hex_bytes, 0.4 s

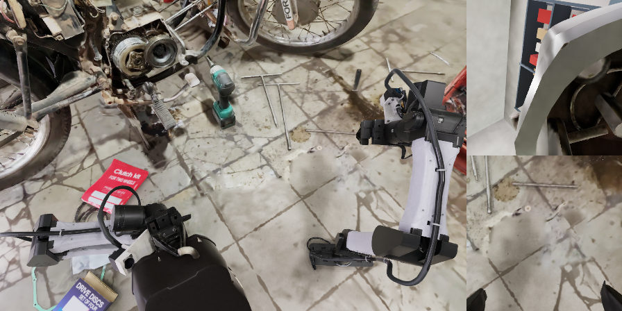R 402 642 424, 1 87 49, 100 1 -3, 92. L -97 508 83, 47 -66 -59, 22 74 -64, 5. Camera 960, 0 87 49, 100 0 0

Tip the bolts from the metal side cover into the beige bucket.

8008008008008008000005F27F08E35816208B6FFF
